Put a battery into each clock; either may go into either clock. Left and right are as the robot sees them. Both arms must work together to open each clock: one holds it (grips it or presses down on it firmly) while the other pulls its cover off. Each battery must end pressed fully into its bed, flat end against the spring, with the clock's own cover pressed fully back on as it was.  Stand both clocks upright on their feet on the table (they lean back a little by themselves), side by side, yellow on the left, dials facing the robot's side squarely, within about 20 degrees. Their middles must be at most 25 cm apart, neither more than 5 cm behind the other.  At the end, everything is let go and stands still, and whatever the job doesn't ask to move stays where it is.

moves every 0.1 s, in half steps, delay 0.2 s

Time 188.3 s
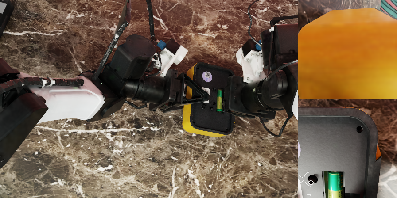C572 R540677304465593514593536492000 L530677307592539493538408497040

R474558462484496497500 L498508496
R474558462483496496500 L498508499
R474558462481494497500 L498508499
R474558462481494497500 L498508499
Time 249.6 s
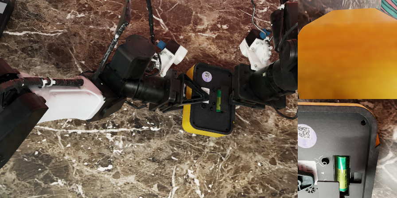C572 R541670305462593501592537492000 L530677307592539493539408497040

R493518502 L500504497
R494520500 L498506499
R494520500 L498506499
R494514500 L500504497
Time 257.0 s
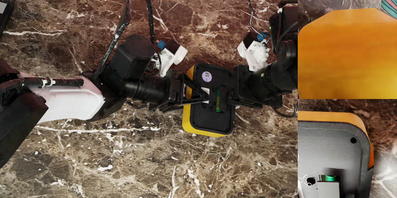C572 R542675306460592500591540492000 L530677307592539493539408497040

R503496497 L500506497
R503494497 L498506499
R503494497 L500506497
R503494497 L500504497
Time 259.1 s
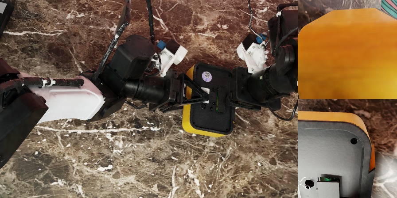C572 R541677306460591502591540492000 L530677307592539493539408497040

R500520494 L500504497
R500520494 L500504497
R501520493 L500506497
R501520493 L498504499
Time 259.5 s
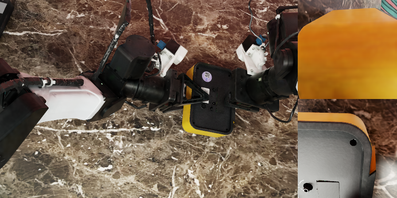C572 R541677306459591503591541492000 L530677307592539493539408497040

R501520493 L498504499
R501520493 L500506497
R500520494 L500504497
R501520493 L500504497
R501520493496498499514 L498506499
R501520493496498499510 L498504499
R499518492496498499507 L500504497
R496518492 L500506497
R498518490 L500504497
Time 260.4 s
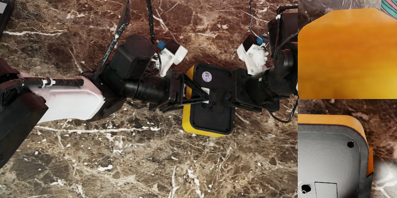C572 R541677306460591504591540492011 L530677307592539493539408497040

R498518490494498500500 L500504497
R498518490494496500500 L498506499
R498518490494498500500 L498504499
R502486491496498499500 L500504497
R506454490496498499500 L500504497
R502434486495498496500 L500504497
R497418485497496495500 L498506499
R490412481 L500504497
R482414474498498496500 L500504497
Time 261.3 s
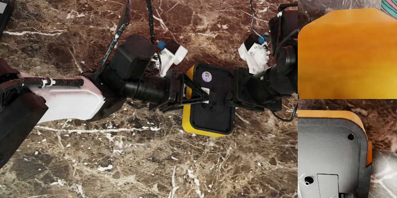C572 R542673305462592502592538491011 L530677307592539493539408497040

R485440477 L500504497
R490460484 L500504497
R496476492 L500504497
R498482496 L498504499
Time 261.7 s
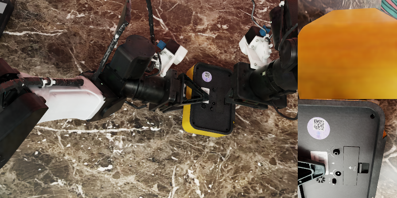C572 R540664303464593502593536493011 L530677307592539493539408497040

R497482497 L500506497
R497480500 L500504497
R497480500 L498504499
R497480500 L500506497
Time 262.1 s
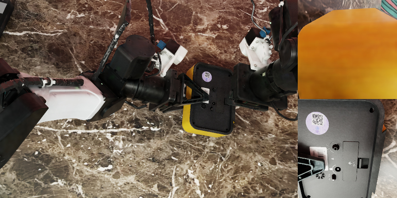C572 R540665302465593501593535492011 L530677307592539493539408497040

R496480502 L500504497
R496480502 L500504497
R496484502 L500504497
R496488499 L500504497
R496488499 L498504499
R496488499 L498504499
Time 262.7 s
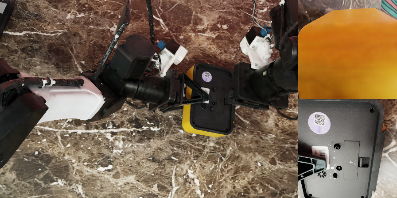C572 R540664302465593501593535492011 L530677307592539493539408497040

R496488499 L500504497
R496488499 L500504497
R497488500 L500504497
R496490502 L500506497
R496492502 L500504497
R497494500 L498504499
R497494500 L500504497
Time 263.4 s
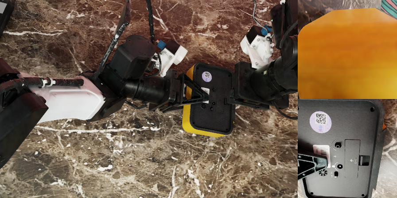C572 R540663302465593501593535492011 L530677307592539493539408497040

R497496500 L500504497
R497496500 L500504497
R497496500 L498504499
R496496502 L500504497
R518486489512496492500 L500504497
R538476477521492481500 L498504499
R551472470528490474500 L488476498494492508490
R558474475529488472500 L479450500490488512490
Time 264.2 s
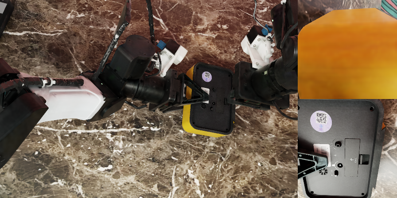C572 R541661300467594503594533493011 L530677307592539493539408497040

R553488484526488472500 L470430501487484515490
R557498485525488471500 L465410501486480517490
R561500484523490470500 L466392503488478514490
R556496487522490471500 L475386505491480508490
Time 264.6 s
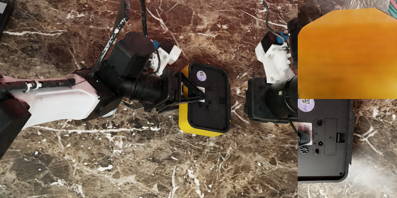C572 R548655295478596515597522502011 L526674306587549496549413508040

R557490488525490471500 L477372509493478505490
R557490488526488469500 L484352513498480499490
R545500491519492477500 L499360517506486490490
R539500497517492480500 L510354519511492483490
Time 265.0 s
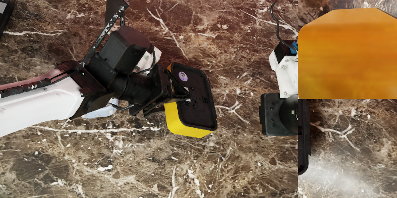C572 R555652291488596525599510508011 L516671304575566500563428528040

R526506506510494485500 L529358525520500473490
R520512507506496490500 L539362525526504467490
R515512507504498493500 L546364526529508459490
R510514506 L550366527531508458490
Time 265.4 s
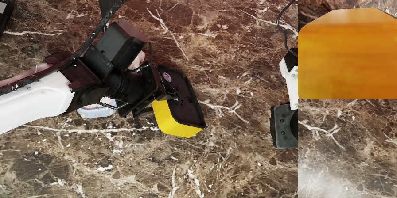C572 R559650289494595531599502512011 L511669304567575501569438538040

R509512505 L552366528532510456490
R510512503 L552366528532510456490
R510512503 L553366527532510456490
R509512505 L553366527532510456490
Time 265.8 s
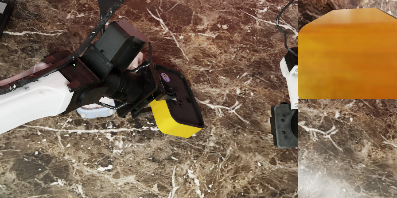C572 R559651290495595532599502512011 L511669304566575501569439539040

R507514504 L553366527532510456490
R507512504 L553366527532512456490
R509514502 L553366527532512456490
R509512502 L554368530532512456490
R509512502 L555368531533512455490
R500500500500500500500 L500500500500500500490
hold
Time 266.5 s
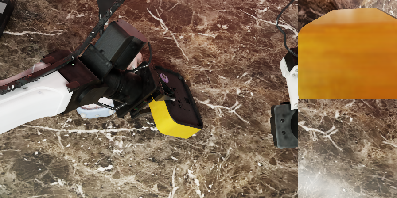C572 R559651290495595532599502512011 L510669303566576501569440540040

L504494501
R503500503 L506492502
R505500504 L506492502
R503500505 L506492502
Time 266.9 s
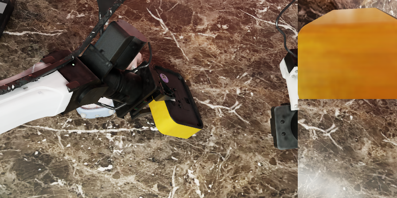C572 R559651289495595531599502512011 L510669303566576501569440540040

R503500505 L508472506504500495490
R503500505 L512422520506494492490
R503500505 L513356534513488488490
R503500505 L515294541520484480490
R502500504 L518250544528486466490
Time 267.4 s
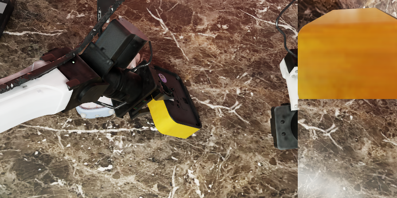C572 R559651289495595531599502512011 L508668303559580500572447545040

R502500504 L530272539535494459490
R500500506 L531302529533498458490
R500500506 L531362519528504464490
R500500506 L534392518523506467490
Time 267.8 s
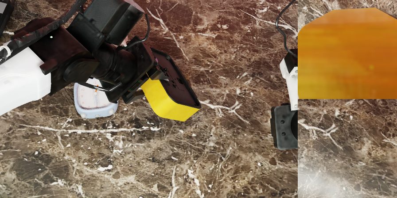C572 R559651289495595531599502512011 L505647306559581508568446550040

R500500506 L540394524527508462490
R500500506 L546388529531508461490
R499500504 L549386531532508459490
L551386530532508459490
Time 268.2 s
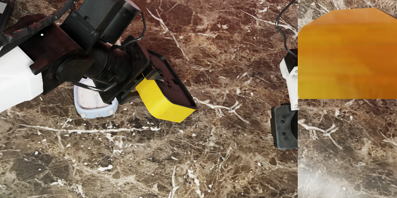C572 R559651289495595531599502512011 L503648305556582506569449552040

L551386530532508459490
L551386530532508459490
L551386530532510459490
L552386528532510459490
L554384530533510458490
L554384530533510458490
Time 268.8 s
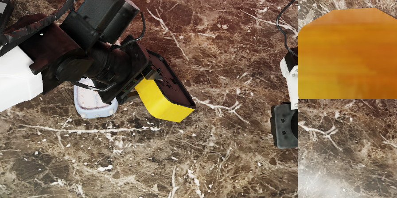C572 R559651290495595532599502512011 L503648305556583506569450552040

L552384531533510458490
L554384530533510458490
L554384530533510458490
L554384530533510458490
L554384530533510458490
L554384530533510458490
L551388530532510459490
L548402527530508462490
L540430526523506470490
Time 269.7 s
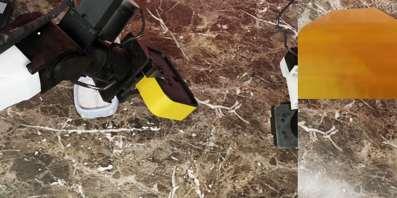C572 R559651290495595532599501512011 L505641306561578510566443549040

L535458524519506477490
L533466523517504480490
L532466524517504480490
L532466524517504480490
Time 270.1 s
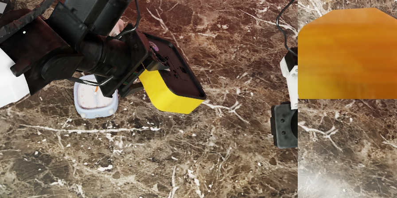C572 R559651290495595532599501512011 L506638306564576511564440548040

L532466524517504480490
L502470523512496489490
L471472522507486498490
L462474520506484500490
L442478516501478508490
L430488514497476513490
L439496514496478515490
L433498514494476516490
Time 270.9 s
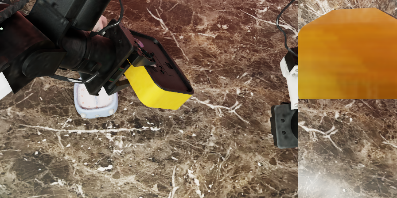C572 R559651290495595532599501512011 L497636306559580513563444554040

L427496512494474519490
L437492512496476515490
L429492513496474517490
L424494512494474519490
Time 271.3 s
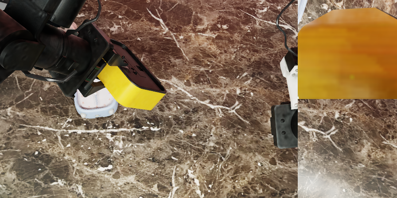C572 R559651290495595532599501512011 L485637306548587513562456565040

L433498514496478517490
L427500512493476518490
L421500509490476521490
L430500509492478519490
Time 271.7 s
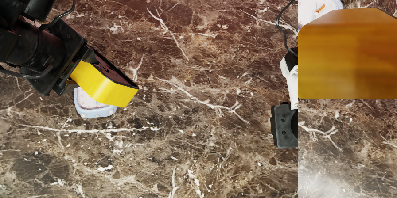C572 R559651290495595532599501512011 L474637306539592512558466574040

L424502506490478521490
L418506504489478522490
L425508505489480522490
L421514504489480522490
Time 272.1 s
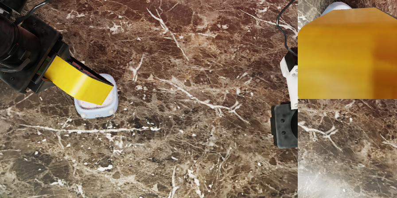C572 R559651290495595532599501512011 L462637306529595508552477583040

L416520503488480524490
L418524504489480522490
L418540501486480525490
L422556499482482527490
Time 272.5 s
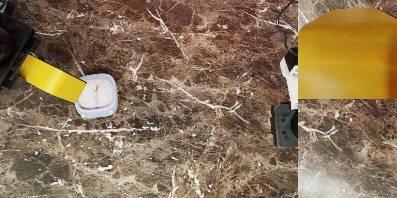C572 R559651290495595532599501512011 L450637306520598505542487590040

L430562496481486526490
L439572498478486526490
L450576500478488526490
L459578499478488523490
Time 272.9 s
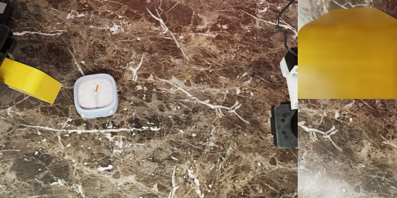C572 R559651290495595532599501512011 L440642305511599500534496594040

L465570501482488521490
L471560504484490518490
L476554506487490518490
L479552506487492515490
